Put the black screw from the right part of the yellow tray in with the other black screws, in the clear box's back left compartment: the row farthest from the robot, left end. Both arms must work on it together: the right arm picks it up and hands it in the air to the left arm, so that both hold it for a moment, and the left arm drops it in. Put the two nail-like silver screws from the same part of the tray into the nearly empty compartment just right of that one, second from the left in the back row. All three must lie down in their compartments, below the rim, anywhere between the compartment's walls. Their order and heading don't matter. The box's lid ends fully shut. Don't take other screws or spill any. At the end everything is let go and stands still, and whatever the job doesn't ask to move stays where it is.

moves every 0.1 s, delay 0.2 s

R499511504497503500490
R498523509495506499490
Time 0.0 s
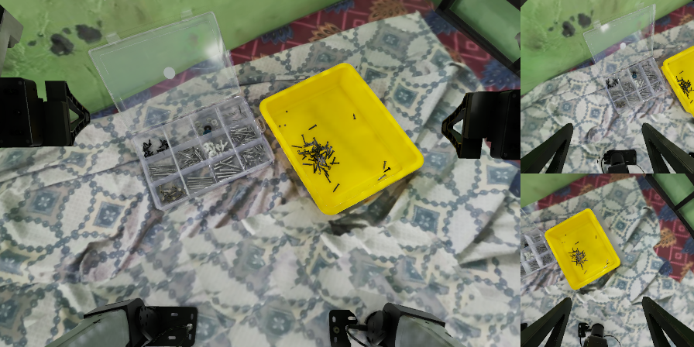C569 R573579302503587548600498498092 L433578305499587549600501501092

R496533514492509499478
R497538516491512498482
R499535515492513497492
R500535515492514497483
R501535516492515497483
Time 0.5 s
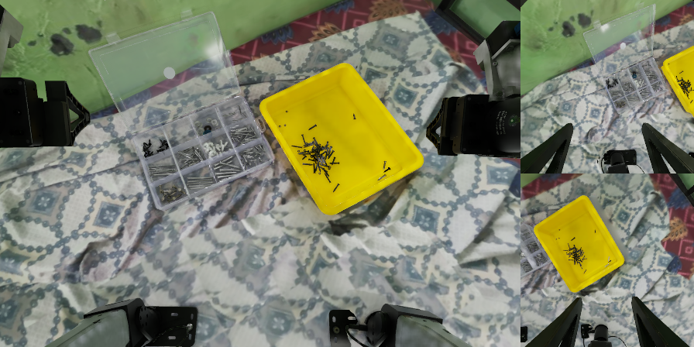C569 R570592306506592538600497492065 L433578305499587549600501501092

R500533515493514497492
R500534515493514496483
R499535515493514496483
R499533515493513496492
R500535515492513496482
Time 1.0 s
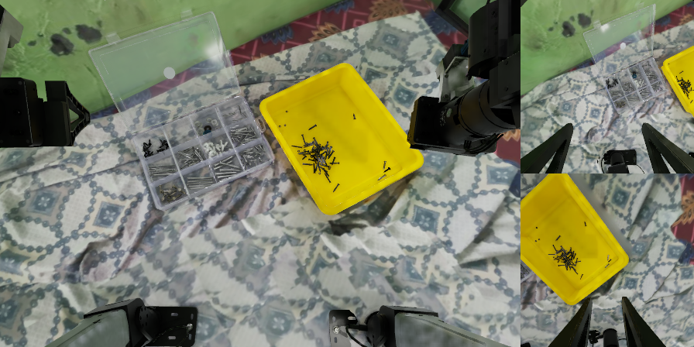C569 R569607312512596524598493479032 L433578305499587549600501501092

R500536516493513496482
R500533514494512496492
R502535511494511496500
R504534509495511497500
R504529506496509497500
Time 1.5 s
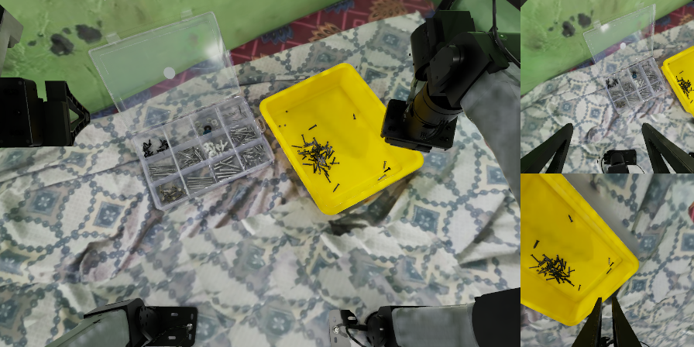C569 R568621316517598511594487469014 L433578305499587549600501501092

R505526503497507497500
R506522503498506497500
R507520502498505497500
R507519502498505497500
R507516501499504497500
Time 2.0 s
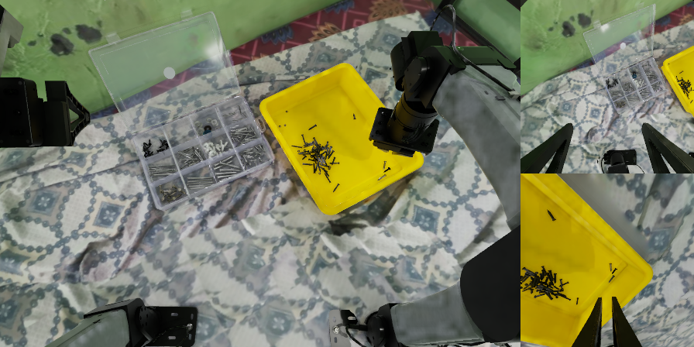C569 R568633318518598503591484462014 L433578305499587549600501501092

R506510502500503497500
R506508501500503497500
R507508502500503497500
R507510502499503497500
R507511502499503498500
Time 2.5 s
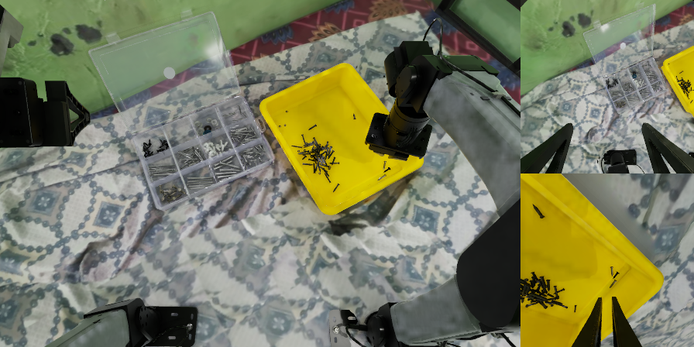C569 R569637318519598502591483461014 L433578305499587549600501501092

R508511502499504498500
R508508501500504498500
R507505501500503498500
R506503501500503498500
R506502502500503498500
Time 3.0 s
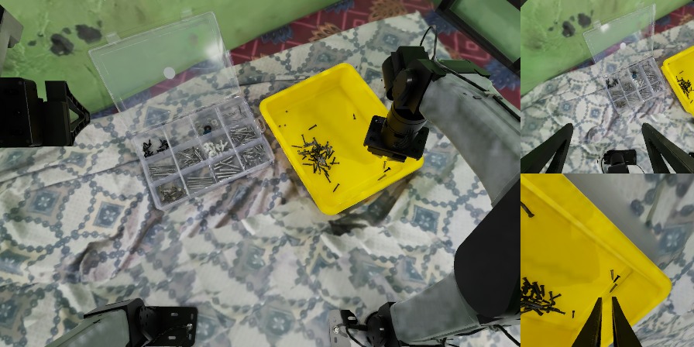C569 R569640318519598500590482461014 L433578305499587549600501501092

R506502502500503497500
R506502502501503498500
R506501502501503498500
R506501502501502498500
R506501502501502498500
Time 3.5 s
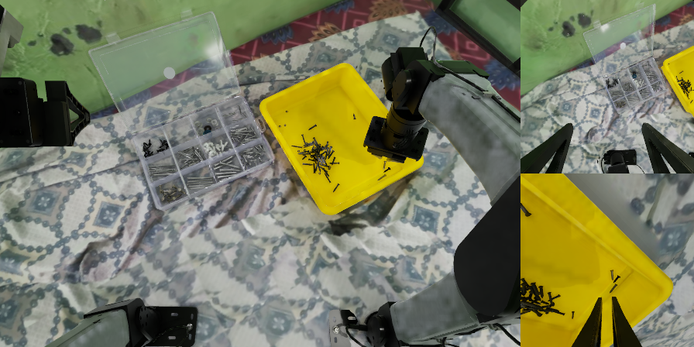C569 R569640318519598499590482461014 L433578305499587549600501501092

R506501502501502498500
R506501502501502498500
R506501502501502498500
R505501501500502498500
R503501500
R502501500
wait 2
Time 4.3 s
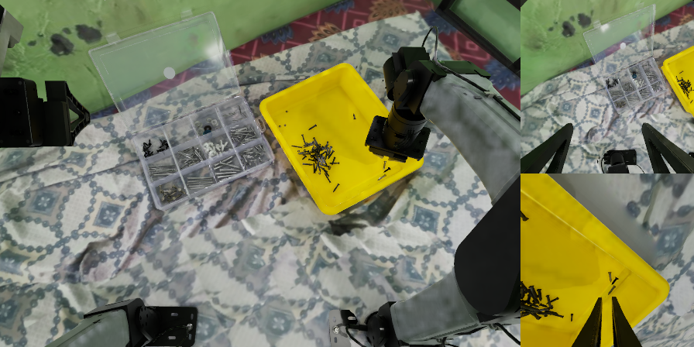C569 R570640318520598500589482459014 L433578305499587549600501501092

R504508501500500499495
R507513502500500499495
R508516500
R507514499
R506510500499497500500
R504506500499497500500
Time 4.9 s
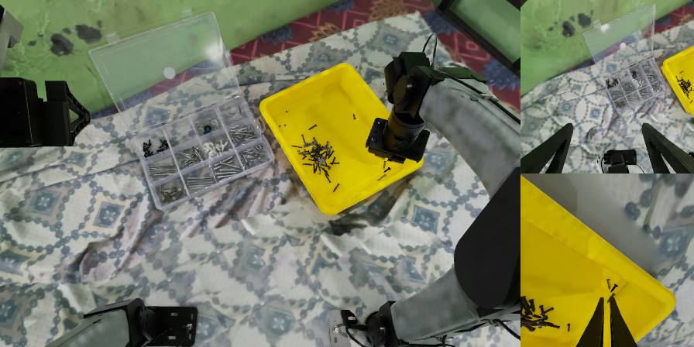C569 R572644319521598500588481457009 L433578305499587549600501501092

R502507500499497500500
R501508500499497500500
R501510499499497500500
R501510499498497500500
R501507499
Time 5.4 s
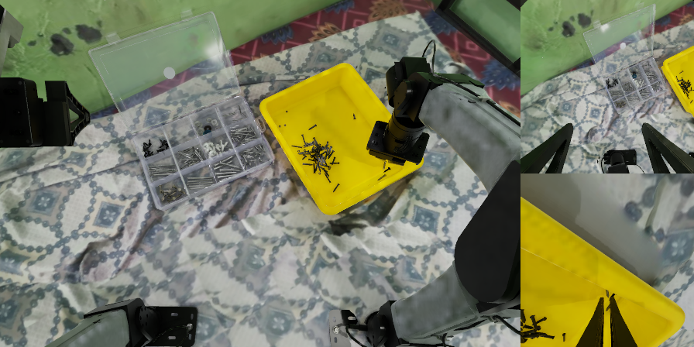C569 R574647319521598501589481458009 L433578305499587549600501501092

R501504500
hold
hold
hold
hold
R500504500
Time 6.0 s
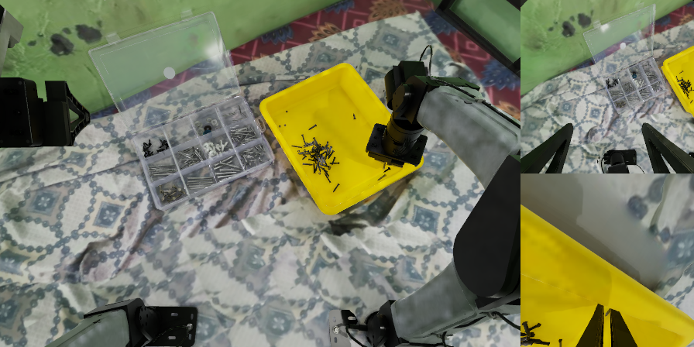C569 R574649319521598500589481459009 L433578305499587549600501501092

R500506500
R500509499
R500508498
R500505498
R500503498
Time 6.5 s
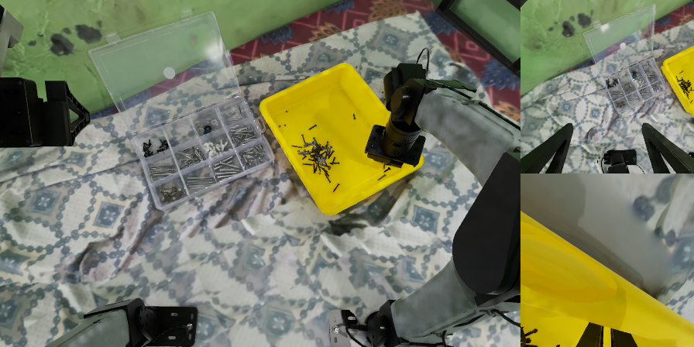C569 R574651319521598500590481460009 L433578305499587549600501501092

R500503498
R500503498
R500503498
R500503498
R500503498
R500503498
R500503498
R500503498
R500503498
R500503498
R500503498
R500503498500500500495
R500503498500500500495
R500503496
R500502496
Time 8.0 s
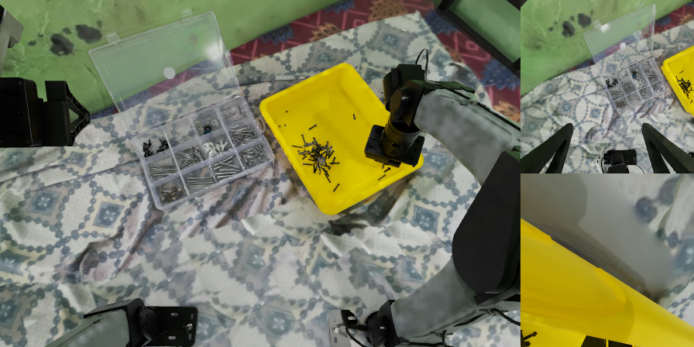C569 R574651320521598501590481460002 L433578305499587549600501501092

R500502496
R500502496
R500502496
R500502496
R500502496
R500502496
R500502496
R500502496
R500502496
R500502496
R500502496
R500502496
R500502496
R500502496
R500502496
R493483510506498500500
R486463524513496499500
R478450521513490501500
R471437518512485503500
R470436514511484504500
R472444512510485506500
R478461509507489505500
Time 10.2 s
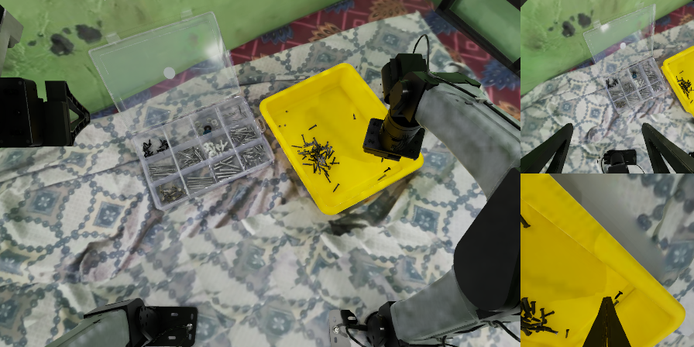C569 R569641322520598508593484468002 L433578305499587549600501501092

R483472509506492504500
R487477508506495503500
R488478508506496503500
R488478508506497503500
R488478508506497503500
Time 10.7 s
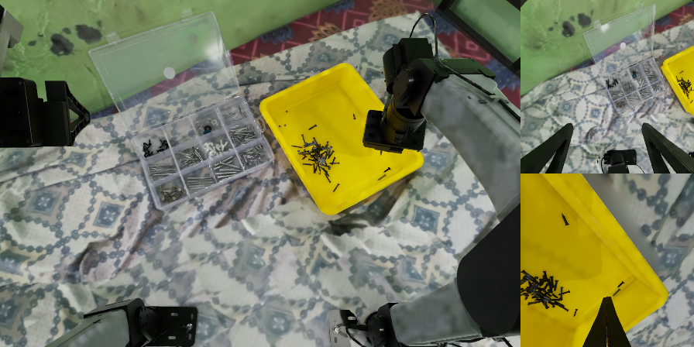C569 R567636322517598510596486475002 L433578305499587549600501501092

R489478508507497503500
R489478508507497503500
R489478507506497503500
R489478507506498503500
R489478507506498503500
R489478507506498503500
R489478507506498503500
R500500500500500500500
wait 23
R488495503502497501500
R476490506505494502500
R464484509508490503500
R458478511510489503500
R458476512512490504500
R457476513512490505500
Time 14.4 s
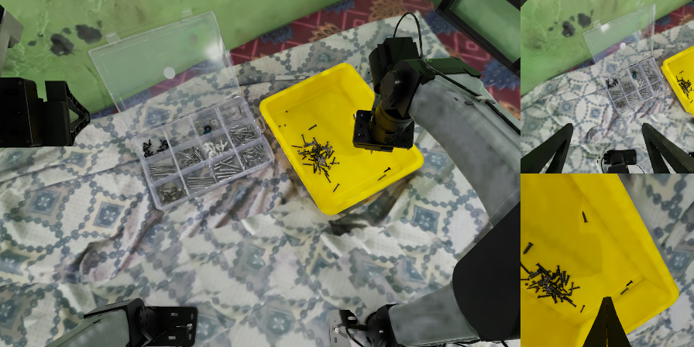C569 R558634323515598515598487484002 L433578305499587549600501501092

R457476514512490506500
R457477513511491506500
R455478513510490506500
R452479513510490506500
R452480513511491507500
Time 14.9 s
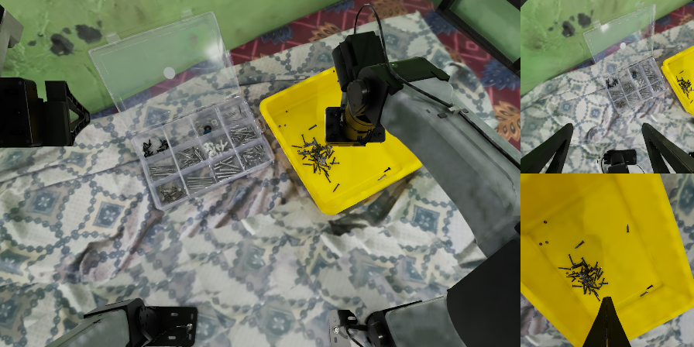C569 R544631326510596525599490497002 L433578305499587549600501501092

R451484511510491507500
R451487510508491506500
R451489509507491506500
R450491510507491506500
R450496509505491506500
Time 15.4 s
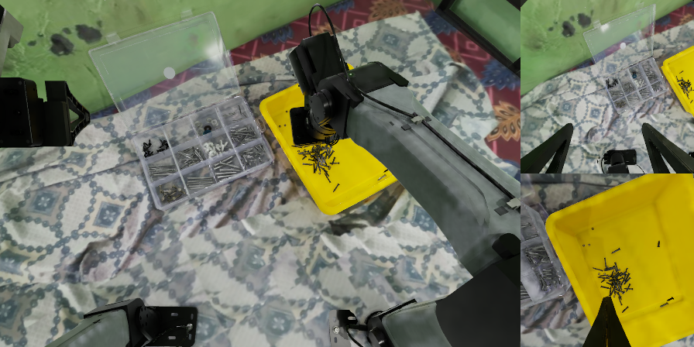C569 R524627327501593536599494514002 L433578305499587549600501501092

R450499508504491505500
R449498508504491506500
R449497509505491506500
R449496508505491506500
R449497507504490505500
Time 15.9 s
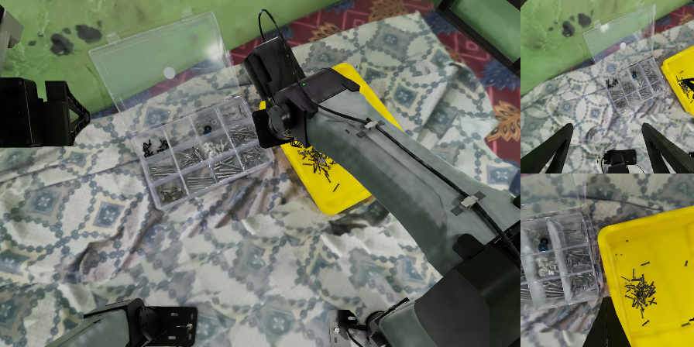C569 R507627329492591540596496528002 L433578305499587549600501501092

R448498507504489505500
R448498508504489505500
R448498507504489505500
R447498506505488505500
R448499506505488505500
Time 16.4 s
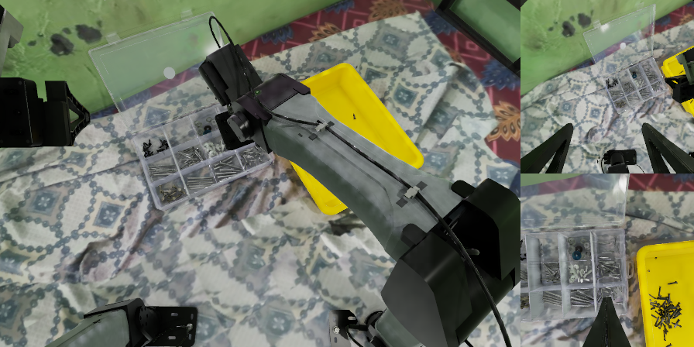C569 R489628330483589543592498540002 L433578305499587549600501501092

R449503506504488504500
R449507508503488504500
R453508508503489503500
R454512508503490503500
R456514509503491504500
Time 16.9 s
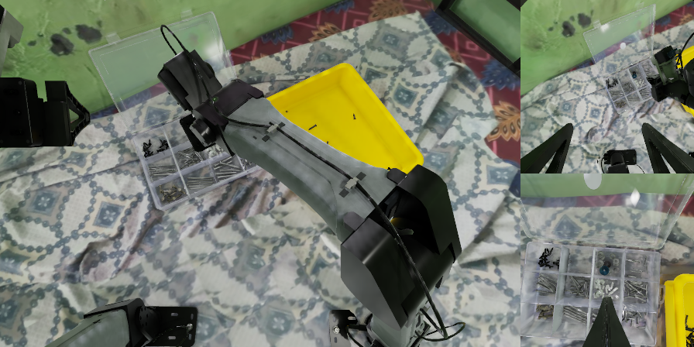C569 R471631332475586544586498552002 L433578305499587549600501501092

R459515508502492504500
R468518506501493503500
R474516506501495503500
R478514505501496503500
R480511505501496503500
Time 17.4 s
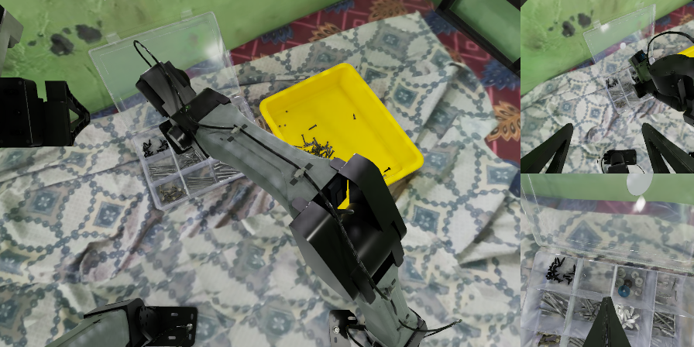C569 R460638334470585544581498558002 L433578305499587549600501501092

R481509504501496503500
R484505503501497503500
R485504502500497503500
R486505502500497503500
R485507503500497503500
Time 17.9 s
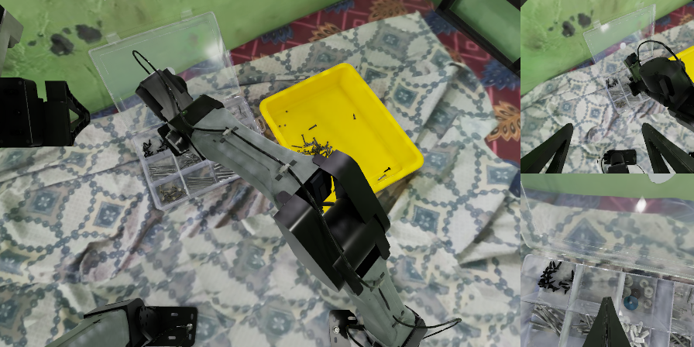C569 R458642335470584544581498559002 L433578305499587549600501501092

R486509503500498502500
R487508502500498502500
R487504502501498503500
R487501501501498503500
R489501500500498503500
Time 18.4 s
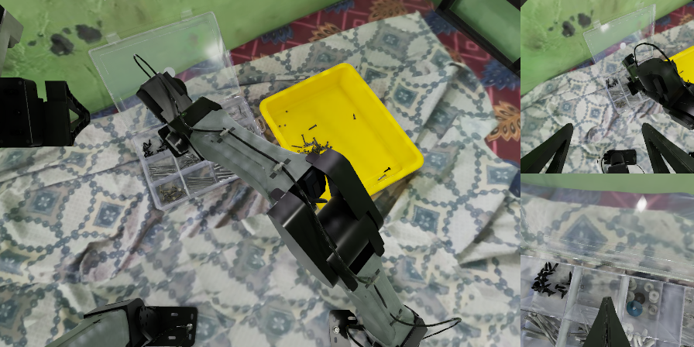C569 R457645336470585544581498559002 L433578305499587549600501501092

R489502500500498502500
R490502500500498502500
R490502500500498502500
R490502500500498502500
R489502500500498502500
R489502500500498502500
R491502500
R492500500
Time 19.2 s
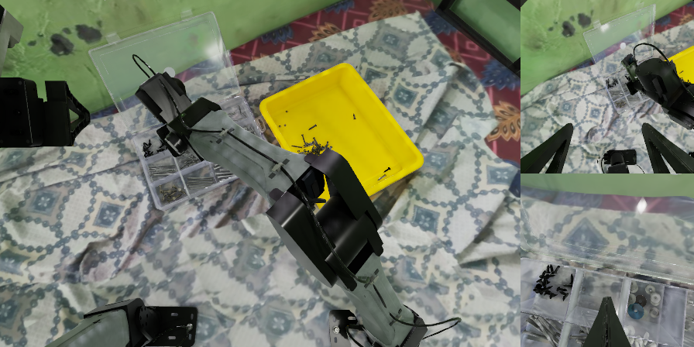C569 R456645336469584544580498560002 L433578305499587549600501501092

R492499501
R492500501
R492499501
R492500501
R493499501
R492499501
R493500501
R493499501
R493499501
R493499501500498502511
R493499501500498502511
R493500501500498502507
R493499501
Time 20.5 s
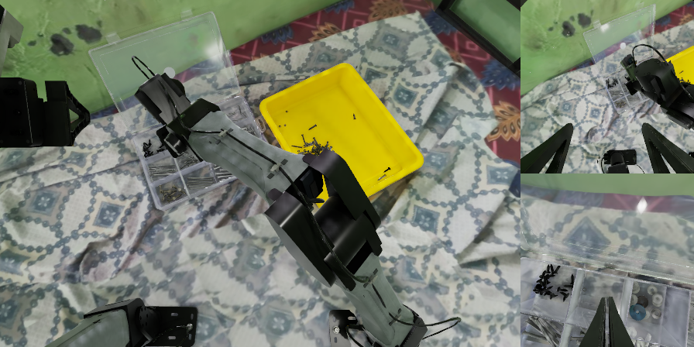C569 R456645336469584544580498560013 L433578305499587549600501501092

R493499501
R493499501
R493499501
R493499502
R494500501
R496501500
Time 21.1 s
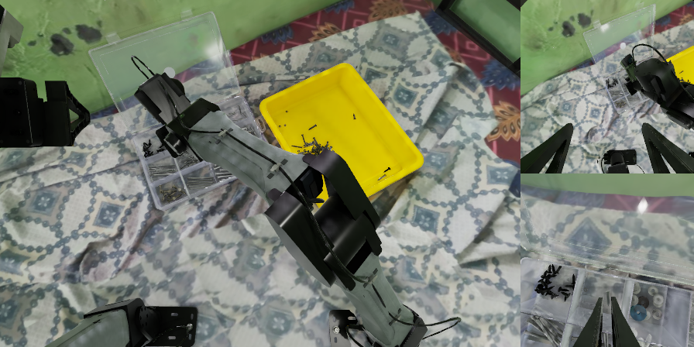C569 R455645336468584544580499560013 L433578305499587549600501501092

R497501500
R497501500
R497501500
R497501500
R497501500
R497501500
R498501500
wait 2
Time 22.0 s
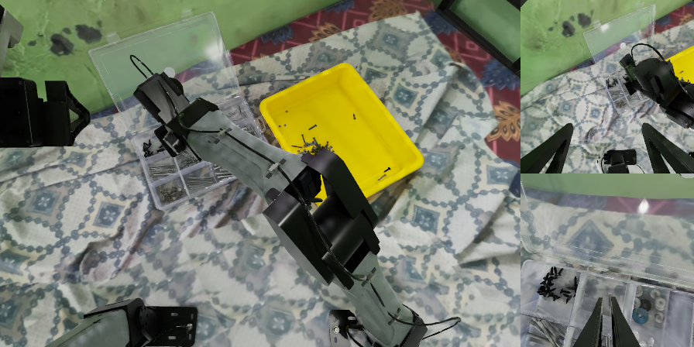C569 R454645336467584544579499561013 L433578305499587549600501501092

hold
R500477507504501504500
R500455514507502507500
R515451509504509504500
R530450502501515501500
R532456498500515500500
R536456499501519500500
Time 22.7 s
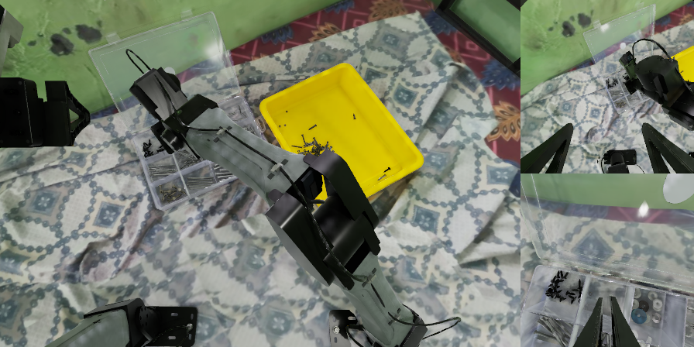C569 R455641336468584544580500559013 L433578305499587549600501501092

R544460496499522498500
R541467497499520498500
R544468499500522499500
R550471498499524498500
R547475499500522498500
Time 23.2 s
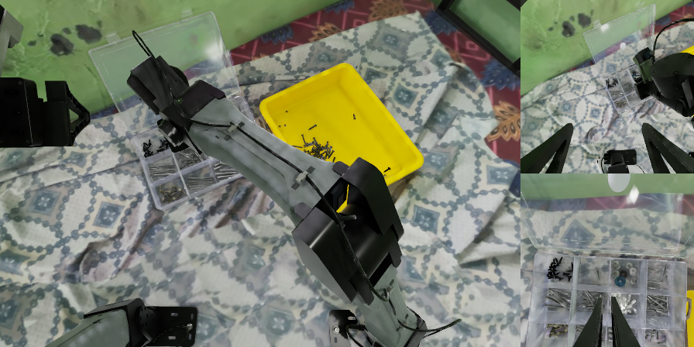C569 R465632332480587544589498545013 L433578305499587549600501501092

R550480499500523499500
R556486496499525499500
R552490496498522499500
R553488497499524500500
R555489494498525500500
